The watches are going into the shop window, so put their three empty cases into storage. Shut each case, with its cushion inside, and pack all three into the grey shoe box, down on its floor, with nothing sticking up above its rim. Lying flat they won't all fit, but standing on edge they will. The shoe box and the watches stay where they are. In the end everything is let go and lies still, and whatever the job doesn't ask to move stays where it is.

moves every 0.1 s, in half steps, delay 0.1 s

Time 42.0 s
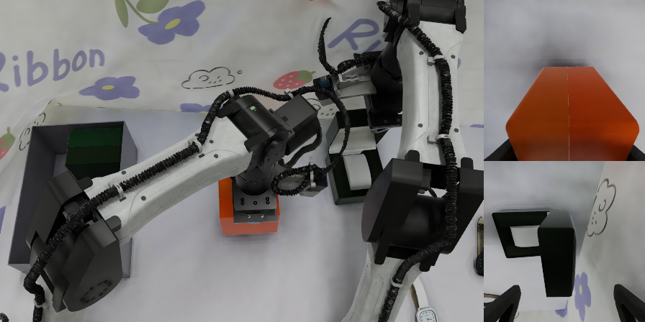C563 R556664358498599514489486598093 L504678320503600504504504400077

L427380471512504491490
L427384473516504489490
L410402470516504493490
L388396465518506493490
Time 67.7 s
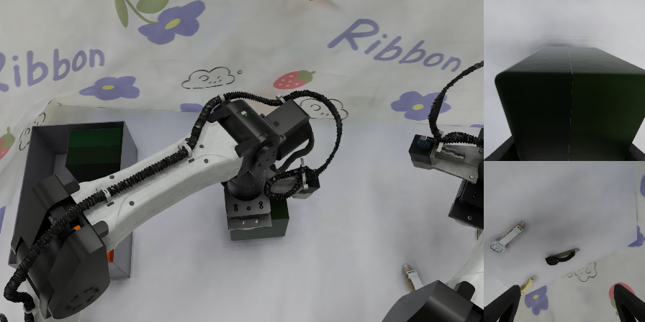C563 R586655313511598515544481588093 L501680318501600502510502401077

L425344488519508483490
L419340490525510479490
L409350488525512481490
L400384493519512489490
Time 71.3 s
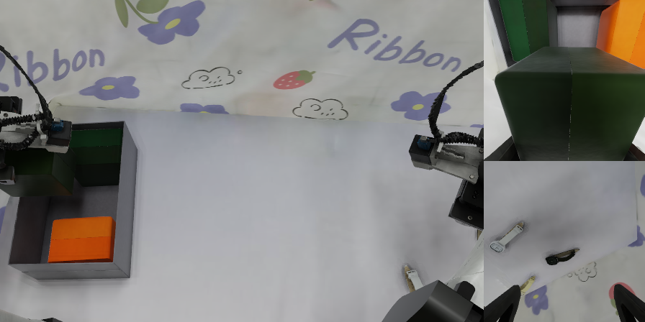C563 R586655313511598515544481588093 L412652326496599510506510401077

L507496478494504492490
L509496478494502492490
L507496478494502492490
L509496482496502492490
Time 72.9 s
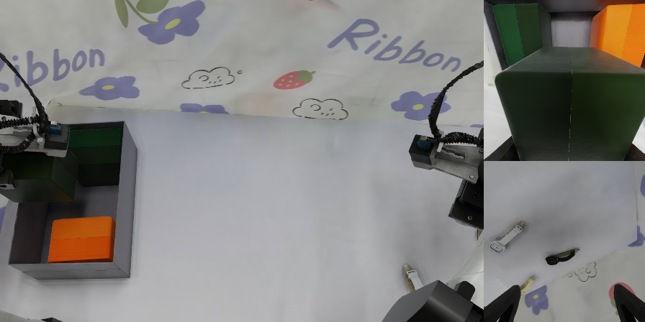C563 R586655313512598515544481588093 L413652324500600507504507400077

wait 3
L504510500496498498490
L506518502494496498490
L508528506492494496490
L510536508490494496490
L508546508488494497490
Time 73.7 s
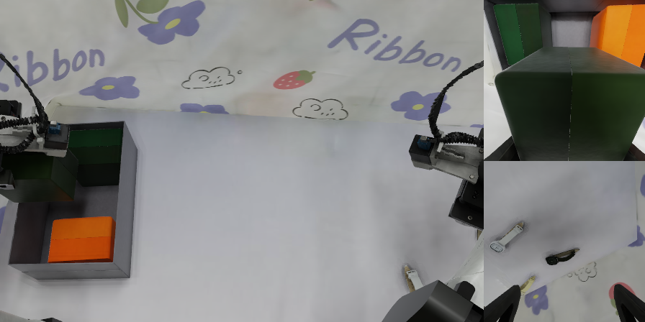C563 R586655313512598515544481588093 L413652324500600507506507400077

L506552510488496497490
L505556516490498498490
L503558522494498498490
L503560528
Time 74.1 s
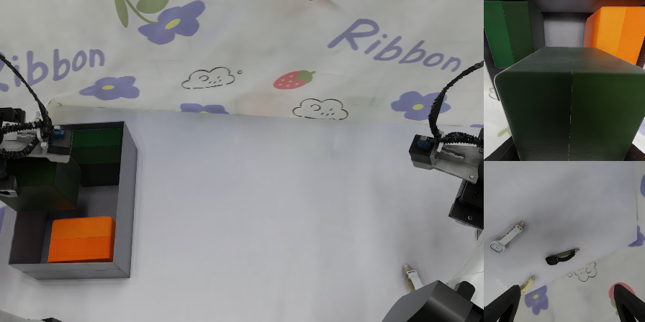C563 R586655313512598515544481588093 L413655321501600502507502400077

L502562534
L500562538
L500560540508500502490
L498564542510500502490
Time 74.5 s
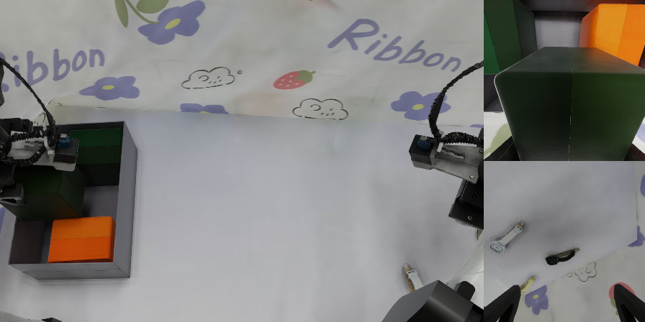C563 R586655313512598515544481588093 L414661320502600498507498400077

L498580540508500502490
L498602540
L496622544
L496624546
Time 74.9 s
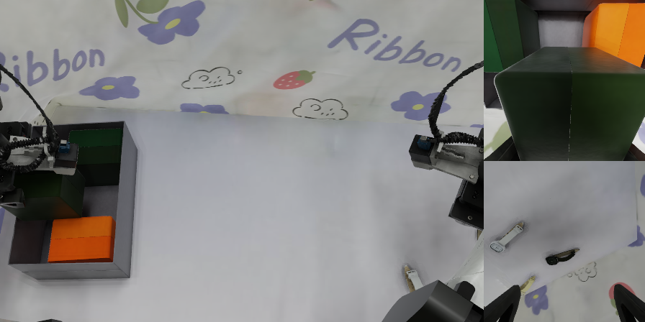C563 R586655313512598515544481588093 L414660319500600505507505400077

L496636548
L494636548492500498490
L496636548492500498490
L496636550490500498490
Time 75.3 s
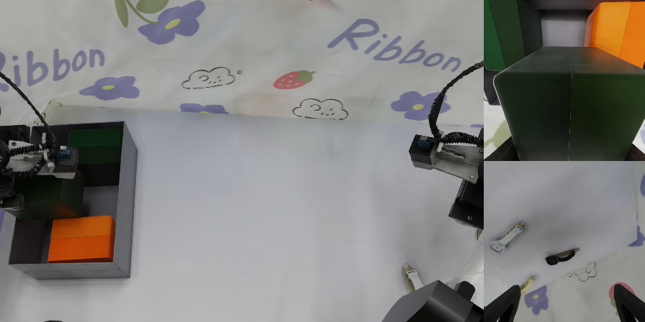C563 R586655313512598515544481588093 L414660319500600508507508401077

L496634550490500496490
L496634550490500496490
L496634548490500496490
L498634548490500496490
L498634548490500496490
L498634548490500496490
L498634548490500496490
L498634548490500496490
L498634548490500496490
L498634548490500496490
L500500500500500500490
hold
L500506502
L502510506
L500512506
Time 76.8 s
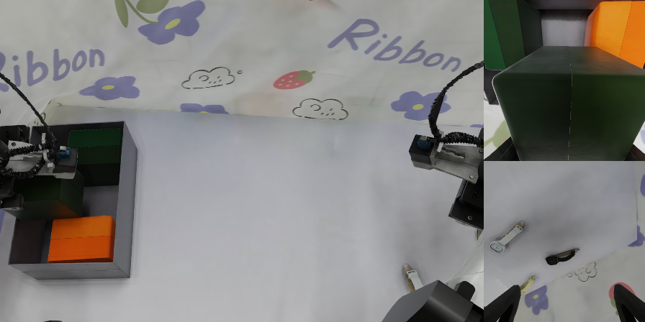C563 R586655313512598515544481588093 L414660319500600508507508401077

L500506510
L501500512
L503500518500500500490
L503502528
L502504534
L502506538504500502490
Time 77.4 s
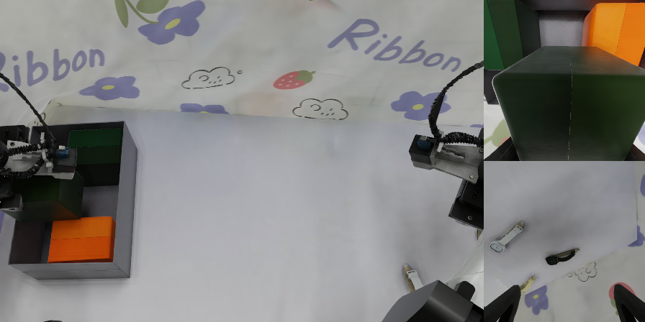C563 R586655313512598515544481588093 L414659318500600507507507401077

L504506540
L502506536506498502490
L500506534506498502490
L499506530506498502490
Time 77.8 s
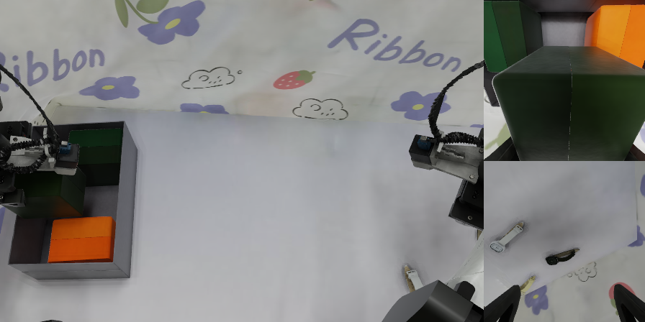C563 R586655313512598515544481588093 L414659320500600506507506400077

L499506530506498502490
L499506530506498502490
L499506530506498502490
L497504528506498502490
L497502524508498502490
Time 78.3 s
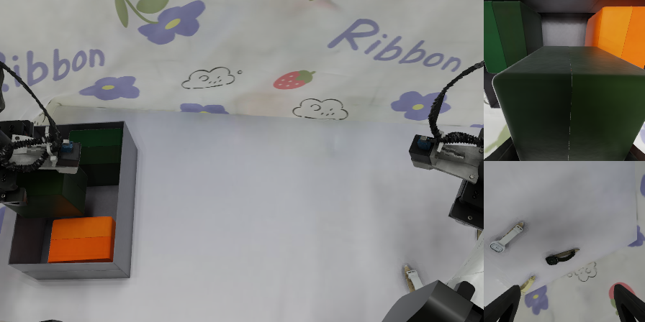C563 R586655313512598515544481588093 L415660321500600506507506400077

L497498518508500502490
L497498512506500502490
L498498506
hold
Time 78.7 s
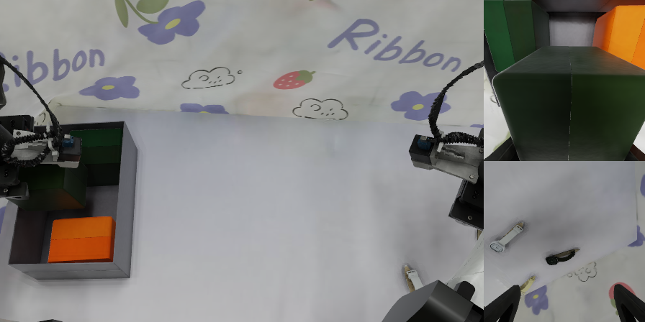C563 R586655313512598515544481588093 L414660323500600509508509401077

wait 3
L498508500496500500490
L496518502492500500490
L496528506490500500490
L496532506488500501490
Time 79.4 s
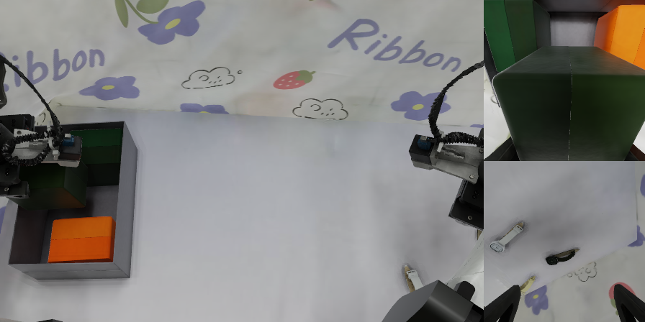C563 R586655313512598515544481588093 L414662324500600507508507401077

L494534510490500500490
L492536510492500502490
L492546506494500502490
L492556500494500502490
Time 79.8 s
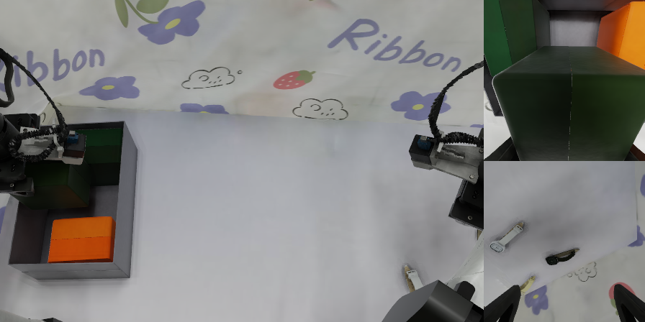C563 R586655313512598515544481588093 L414665326500600504508504400077

L492568496
L490572498
L490572498
L492568496
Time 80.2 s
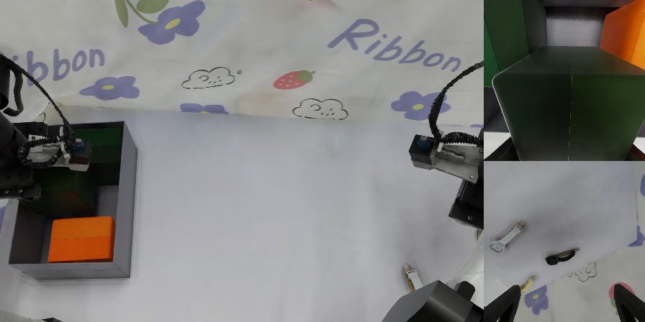C563 R586655313512598515544481588093 L414673326501600503507503400077

L492562494
L492544494
L492540492
L492538490
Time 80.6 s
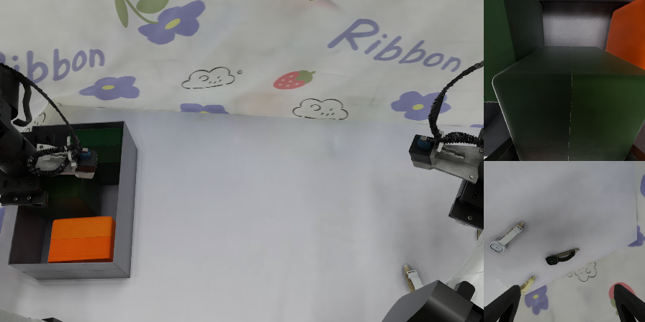C563 R586655313512598515544481588093 L414679327501600504507504400077

L493540486494500502490
L493538488494500502490
L493532488494500502490
L493534486492500502490
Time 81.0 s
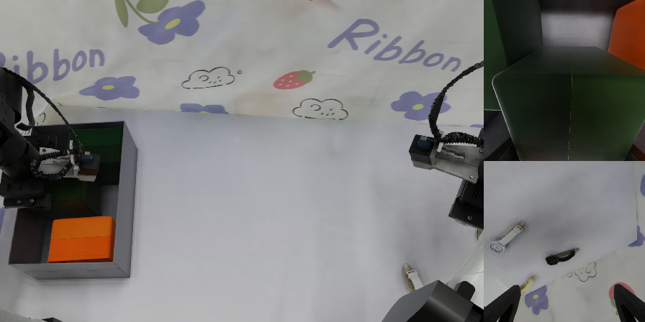C563 R586655313512598515544481588093 L414682327501600504507504400077

L493536484492500502490
L493536482492500502490
L493530482492500502490
L493524482492500502490
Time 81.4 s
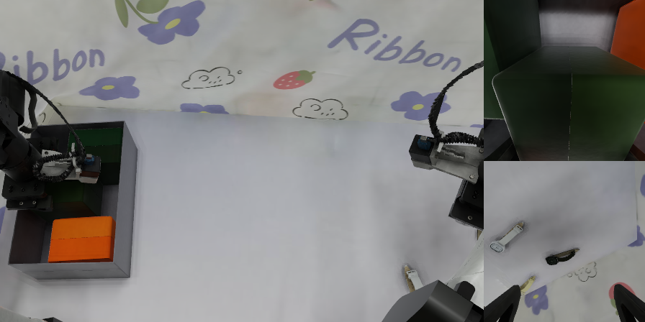C563 R586655313512598515544481588093 L414684327500600504507504400077

L493522482492500502490
L493522482492500502490
L493522482492500502490
L495518484492500500490
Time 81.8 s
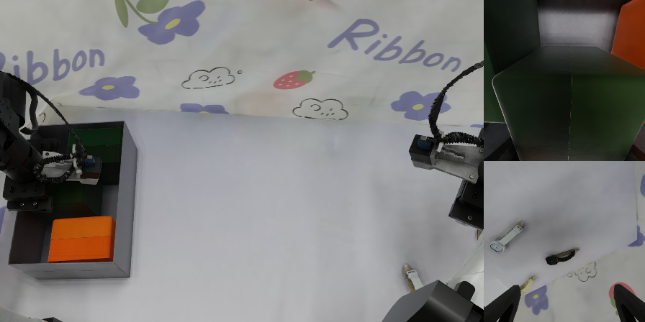C563 R586655313512598515544481588093 L414685326500600503507503400077

L497510488494500500490
L500504492
L500504492
L499502488494500500514
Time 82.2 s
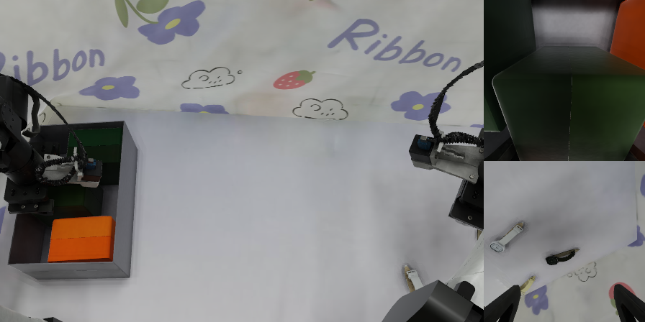C563 R586655313512598515544481588093 L414686326500600502507502400077

L501502484492500498513
L503494478490500498511
L505484472488500497500
L506462468486500497500
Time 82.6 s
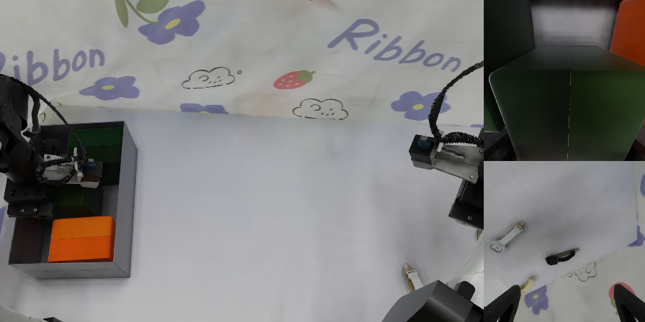C563 R586655313512598515544481588093 L413686325499600501507501400089

L506440464484500497500
L505408476490500496500
L503388488496498498500
L513376483508498500500
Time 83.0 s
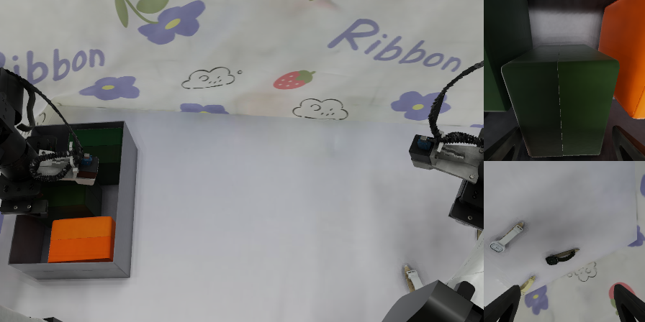C563 R586655313512598515544481588093 L413679325500600499507499400089

L525372471514500499500
L540392452514500499500
L549404446516502499500
L548428450512502499500
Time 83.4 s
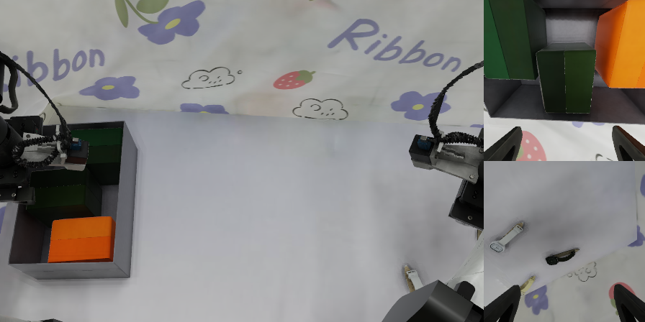C563 R586655313512598515544481588093 L417663323498600508506508400089

L538444458510500498500
L528458467506498498505
L523464475506498498505
L517468479506498498500
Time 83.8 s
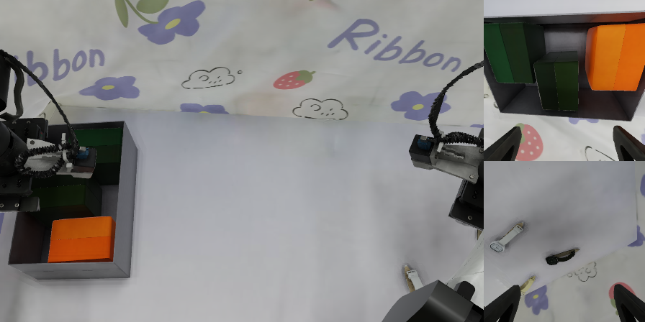C563 R586655313512598515544481588093 L421658319499599511504511401093

L511470483506498498500
L509472486506498498500
L509474486
L507474488
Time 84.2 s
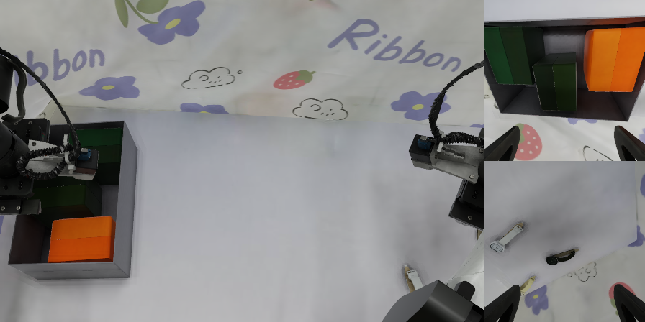C563 R586655313512598515544481588093 L421658319499599511504511401093

L507474488
L508476490
L508484494
L506494498
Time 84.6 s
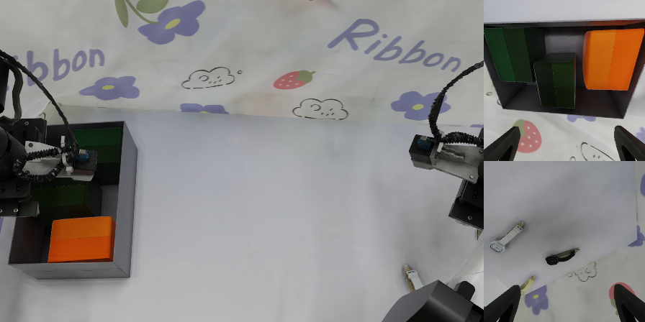C563 R586655313512598515544481588093 L422654317499599514504514401093

hold
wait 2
L502500504
hold
hold
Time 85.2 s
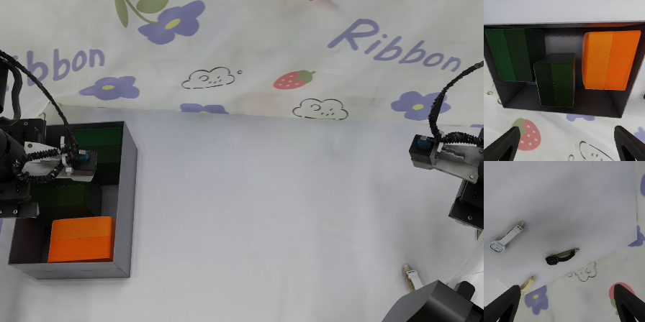C563 R586655313512598515544481588093 L422654317499599514505514401093

hold
hold
hold
hold
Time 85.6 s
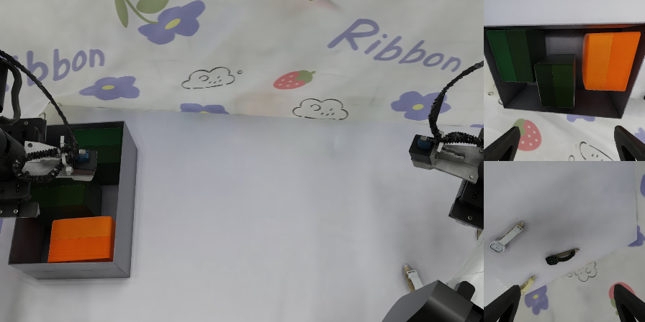C563 R586655313512598515544481588093 L423654317499599514505514401093

hold
hold
hold
hold
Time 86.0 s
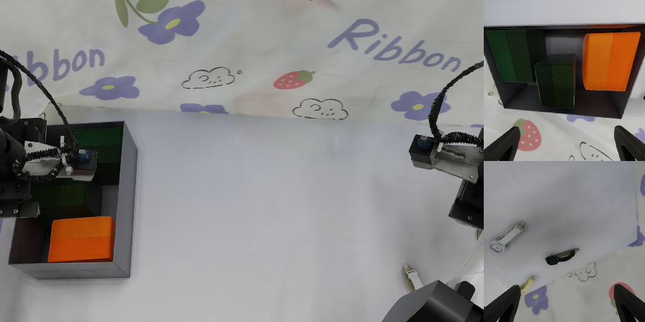C563 R586655313512598515544481588093 L423654317499599514505514401093

hold
hold
hold
hold
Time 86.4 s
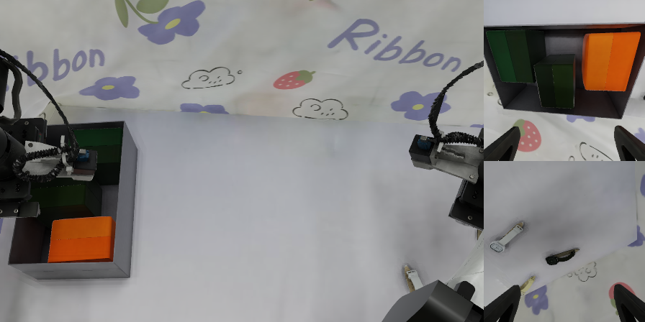C563 R586655313512598515544481588093 L423654317499599513505513401093

hold
hold
hold
hold
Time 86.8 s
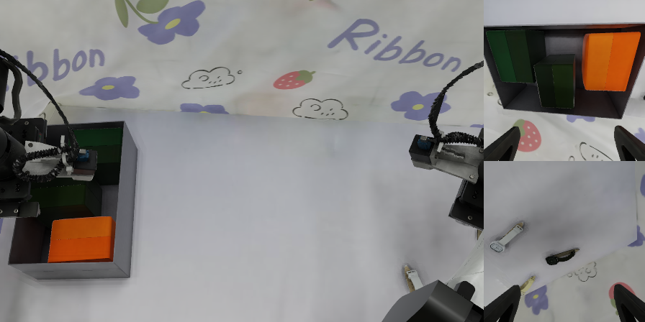C563 R586655313512598515544481588093 L423654317499599513505513401093

done
